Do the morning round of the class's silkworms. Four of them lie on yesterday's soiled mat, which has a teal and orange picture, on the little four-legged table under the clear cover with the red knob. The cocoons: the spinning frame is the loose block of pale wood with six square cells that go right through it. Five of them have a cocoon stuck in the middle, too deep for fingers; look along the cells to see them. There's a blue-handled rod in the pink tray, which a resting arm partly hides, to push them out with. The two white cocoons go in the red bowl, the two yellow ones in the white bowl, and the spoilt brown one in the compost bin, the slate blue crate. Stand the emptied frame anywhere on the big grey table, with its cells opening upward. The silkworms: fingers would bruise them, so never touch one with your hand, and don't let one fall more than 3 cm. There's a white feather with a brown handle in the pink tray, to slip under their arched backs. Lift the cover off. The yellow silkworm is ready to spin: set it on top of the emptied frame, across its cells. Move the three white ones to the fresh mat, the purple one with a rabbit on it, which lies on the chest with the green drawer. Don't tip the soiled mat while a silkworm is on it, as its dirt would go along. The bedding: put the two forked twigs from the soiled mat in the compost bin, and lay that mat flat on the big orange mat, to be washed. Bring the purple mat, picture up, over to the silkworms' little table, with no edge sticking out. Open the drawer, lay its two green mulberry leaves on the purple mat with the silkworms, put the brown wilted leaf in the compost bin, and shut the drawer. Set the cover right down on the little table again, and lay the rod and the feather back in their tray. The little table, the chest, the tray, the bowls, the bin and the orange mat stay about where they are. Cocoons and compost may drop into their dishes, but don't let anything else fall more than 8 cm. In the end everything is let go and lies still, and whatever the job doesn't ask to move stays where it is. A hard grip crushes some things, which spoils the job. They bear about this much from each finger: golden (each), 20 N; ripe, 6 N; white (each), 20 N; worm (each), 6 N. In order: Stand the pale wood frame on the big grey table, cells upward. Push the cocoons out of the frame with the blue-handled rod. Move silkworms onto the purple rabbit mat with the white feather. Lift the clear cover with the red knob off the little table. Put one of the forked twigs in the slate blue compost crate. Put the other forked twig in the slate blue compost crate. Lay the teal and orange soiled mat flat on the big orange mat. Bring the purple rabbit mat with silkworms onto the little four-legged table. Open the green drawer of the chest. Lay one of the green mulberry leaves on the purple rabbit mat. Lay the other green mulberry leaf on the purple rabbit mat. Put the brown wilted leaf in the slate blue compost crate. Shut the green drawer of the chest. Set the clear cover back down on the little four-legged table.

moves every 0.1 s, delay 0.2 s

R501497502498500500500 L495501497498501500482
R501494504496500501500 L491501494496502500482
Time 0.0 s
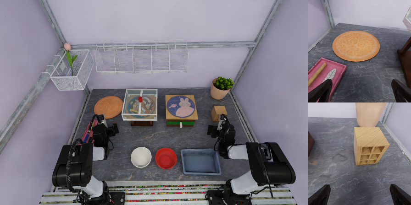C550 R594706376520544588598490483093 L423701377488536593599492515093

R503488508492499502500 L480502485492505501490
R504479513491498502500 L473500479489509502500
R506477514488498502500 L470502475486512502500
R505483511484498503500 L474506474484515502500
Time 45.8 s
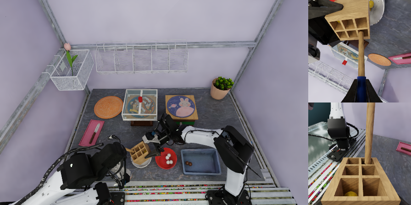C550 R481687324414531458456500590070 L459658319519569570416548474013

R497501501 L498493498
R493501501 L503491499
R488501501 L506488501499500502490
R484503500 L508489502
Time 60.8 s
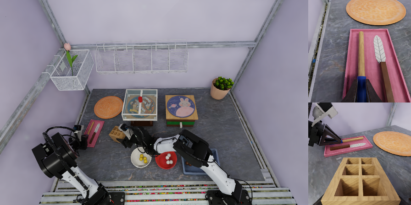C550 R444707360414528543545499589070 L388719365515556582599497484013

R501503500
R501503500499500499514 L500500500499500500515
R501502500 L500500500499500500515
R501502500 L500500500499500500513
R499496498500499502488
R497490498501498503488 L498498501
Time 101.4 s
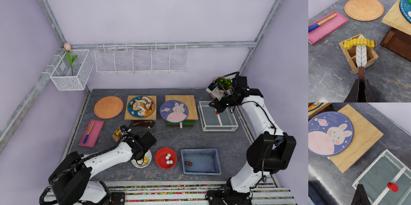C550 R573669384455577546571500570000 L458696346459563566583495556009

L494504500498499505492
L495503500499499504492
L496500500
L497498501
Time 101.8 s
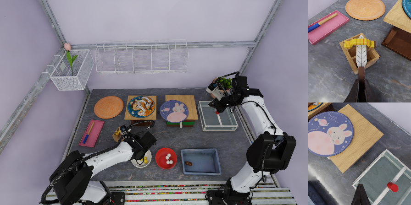C550 R573669384455577546571500570000 L458698347458563565583497556009

L497498501
L497498500
L498498500
hold
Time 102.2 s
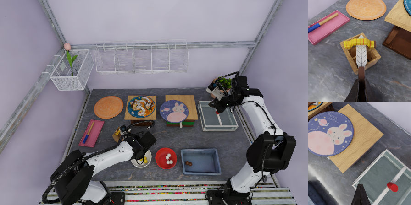C550 R573669384455577546571500570000 L457698347457563565582497557009

hold
hold
hold
hold
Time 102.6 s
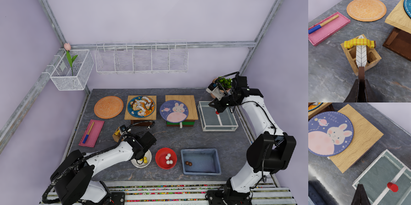C550 R573669384455577546571500570000 L457697347457562565582498557009

hold
L502503499498498498492
L503506499497496496492
L504506499498497496492
L506506501498497494492
L508506503499498493492
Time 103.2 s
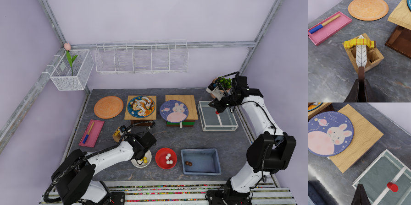C550 R573669384455577546571500570000 L456699346455563563581500558009

L508506503499498494492
L508507503499498494492
L507508503499499495492
L507506503499499494492
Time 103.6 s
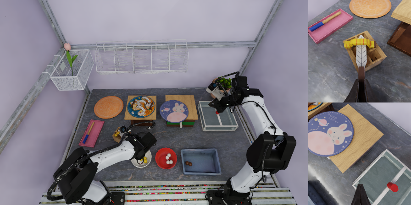C550 R573669384455577546571500570000 L456700346454564562581501559009

L507504503500499494492
L506503502500499495492
L506503502500500495492
L506503502499500495492
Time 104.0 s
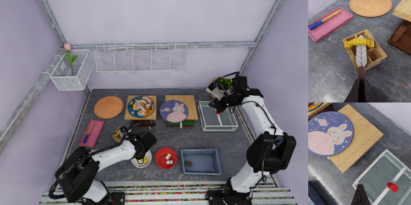C550 R573669384455577546571500570000 L456701346454564561580500560009

L506503502499500495492
L505502501499500496492
L504501501
L503500501
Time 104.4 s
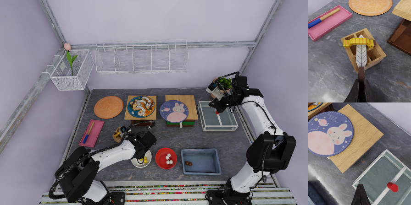C550 R573669384455577546571500570000 L457702346456566561580499560009

L502499501
L501499501
L501499501
L501499501
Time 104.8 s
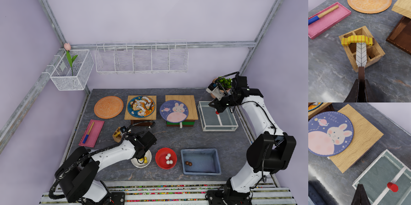C550 R573669384455577546571500570000 L458702346457567561580498559009

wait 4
L498500498
L497499496
L496499493501499500492
L495500491
L497500487500499501492
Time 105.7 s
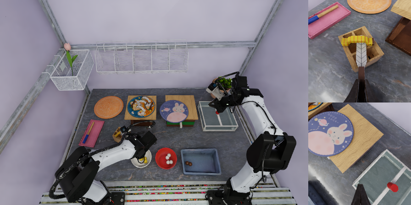C550 R573669384455577546571500570000 L458702347457567561580497560009

L499500483
L503499482
L506499483500501502492
L507499482
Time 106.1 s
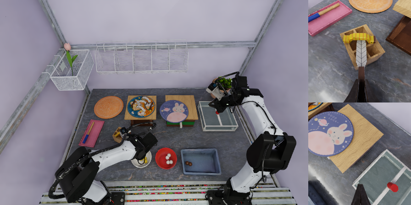C550 R573669384455577546571500570000 L459702344457567561579495561009

L508499481
L506494482
L504489483499499503492
L500473487499499503492
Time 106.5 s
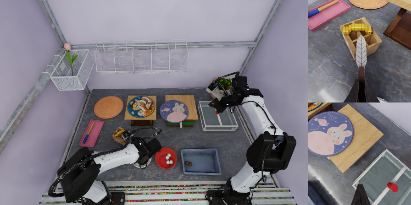C550 R573669384455577546571500570000 L463702339459567562580494560009

L498460489498499503492
L495450490498499504492
L493446488497500504492
L490450488496502505492
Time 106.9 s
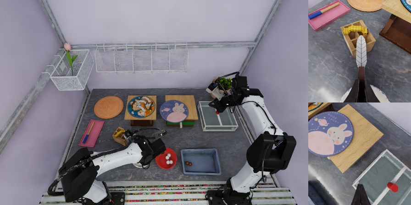C550 R573669384455577546571500570000 L467692339459567562579492561009

L488455489496504505492
L486468496495511506492
L485478503495517506492
L486489510495524506492
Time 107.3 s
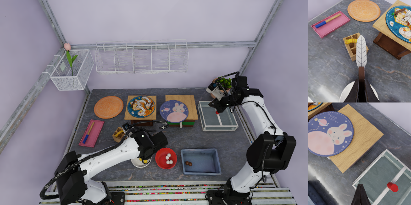C550 R573669384455577546571500570000 L468677338461567563580490559009

L488496517496528506492
L494502521496531506492
L500502525498534505492
L504501528499536503492
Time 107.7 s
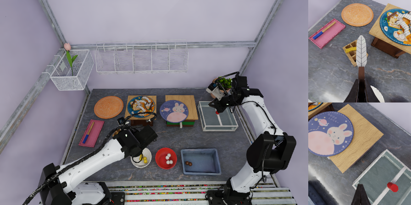C550 R573669384455577546571500570000 L460674342471569567590495544009

L506499528500537502492
L509497529500538501492
L511496529501539501492
L512497528502539500492
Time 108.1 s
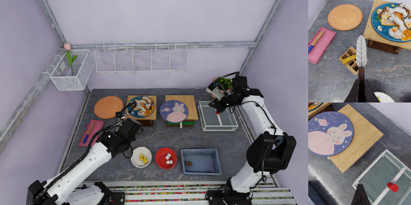C550 R573669384455577546571500570000 L456675350488571569598497520009

L512497526503540500492
L513497526503540499492
L513497526503540499492
L514494527504540499492
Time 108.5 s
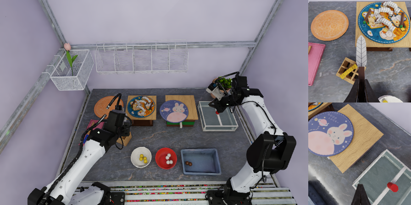C550 R573669384455577546571500570000 L454676359508573567600496492009

L514486528507540498492
L515485527508537497492
L514488523508535497492
L515494518508530498492
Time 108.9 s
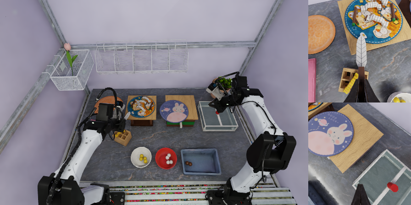C550 R573669384455577546571500570000 L452678367528576559593494464009

L516498515509526498492
L515502510508519498492
L513502510508513498492
L510501509508508498492
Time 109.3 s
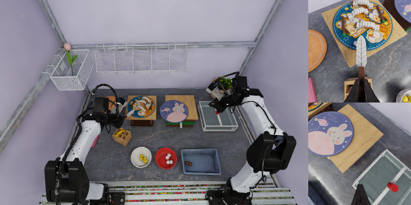C550 R573669384455577546571500570000 L454680372541575553583493445009

L508501507507506498492
L507505504505505498492
L508507503503505498492
L508508502503505498492
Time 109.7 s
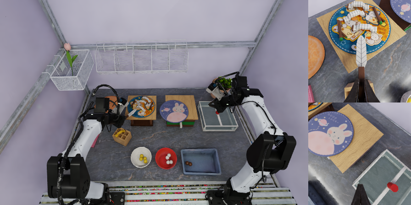C550 R573669384455577546571500570000 L455681374542573554582495442009

L508508501503505498492
L509507500503505498492
L508504501503505498492
L508501501503505498492
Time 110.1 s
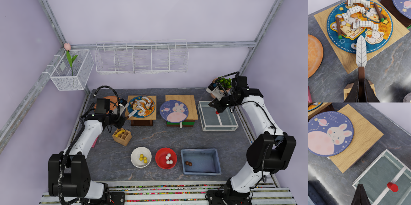C550 R573669384455577546571500570000 L455684374542573553582494443009

L508500501503505498492
L509499500503505498492
L509499500503505498492
L508499501504505498492
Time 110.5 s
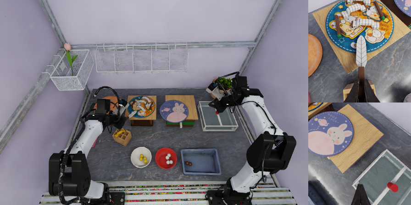C550 R573669384455577546571500570000 L455685374542574553582494443009

L506499500503504498492
L504500500502503499492
L503498500
L502499500
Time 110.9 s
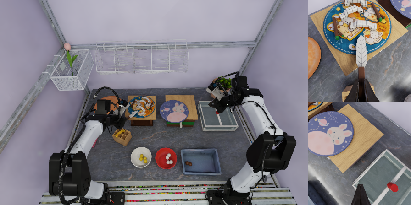C550 R573669384455577546571500570000 L456685374545572553580494440009

hold
hold
hold
hold
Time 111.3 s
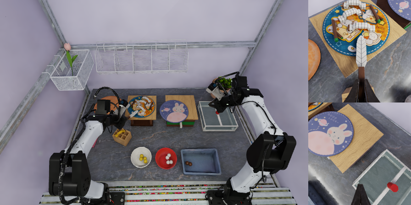C550 R573669384455577546571500570000 L456685374546571553579495439009

L501500503502499500492
L502501506504499499492
L503502507504499499492
L503502508505499499492
L504502509505499499492
L504504509504498499492
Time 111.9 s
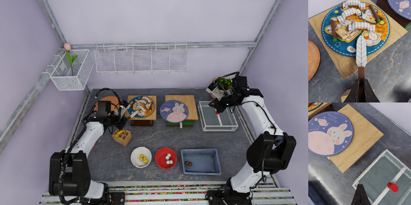C550 R573669384455577546571500570000 L457686375546569555579496438009

L504503509502498499492
L504503510
L504503511
L504502511500497499492
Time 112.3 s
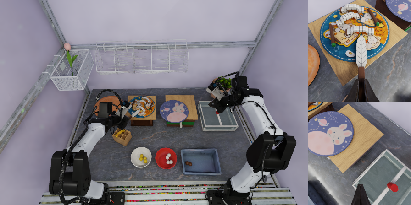C550 R573669384455577546571500570000 L459687377548567557578498437009

L504499513500497499492
L503497515501496500492
L503496516501496500492
L503496516501496500492
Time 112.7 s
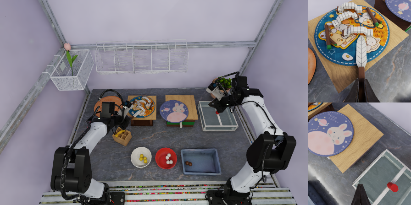C550 R573669384455577546571500570000 L461689378549567556577497437009

L503496515501496500492
L503496515501496500492
L503496516501497500492
L503496516500497500492
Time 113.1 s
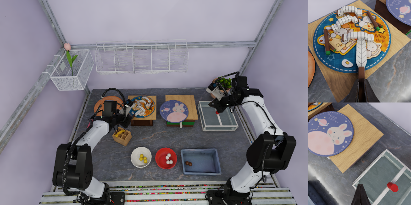C550 R573669384455577546571500570000 L463689381549567557578497437009

L504495516501497500492
L504494516501497499492
L503490512503497498492
L501486510505497496492
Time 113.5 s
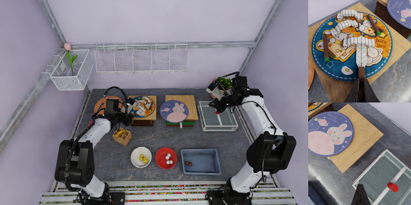C550 R573669384455577546571500570000 L465689383549566556577497436009

L499478507506497495492
L498472505507497494492
L501467504507497494492
L505463505508497494492
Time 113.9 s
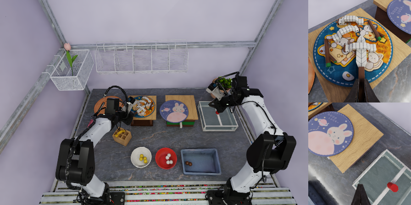C550 R573669384455577546571500570000 L466687385550564558578497437009

L520470507506499496492
L532476510505502497492
L529479510505502498492
L529485515504500498492
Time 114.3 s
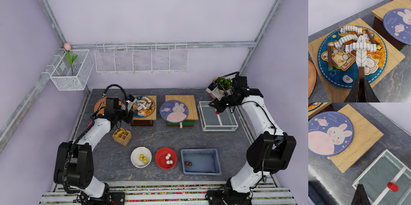C550 R573669384455577546571500570000 L471681385553560560576497435009

L529492517502499499492
L524493517
L530491517502499499492
L532489518502498499492
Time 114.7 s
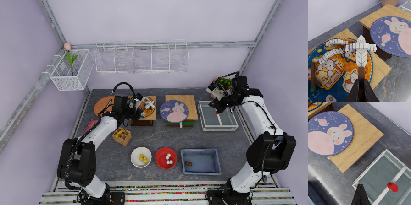C550 R573669384455577546571500570000 L482680386557559557572497431009

L526489518503498499492
L530491517502498499492
L531492517502498499492
L526491518502498499492
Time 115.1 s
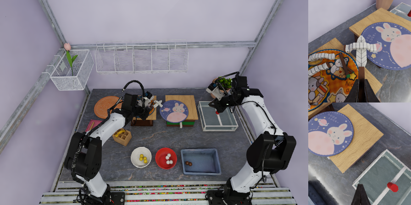C550 R573669384455577546571500570000 L493680388559558555570497428009

L531492516502499499492
L532493516501499499492
L527493516
L527496514500498500492
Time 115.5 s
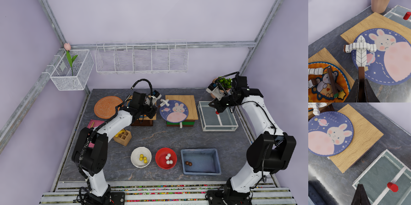C550 R573669384455577546571500570000 L504679391561558554567498426009

L523498512500498500492
L522499513
L516499510
L510503509498497502492
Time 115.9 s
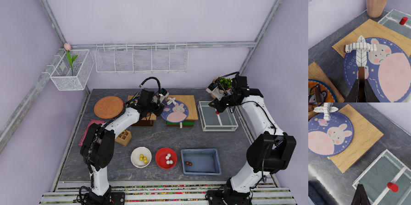C550 R573669384455577546571500570000 L513679394563557553565498424009

L505506509497496502492
L504507509497496503492
L503509507497496503492
L502506506498497503492
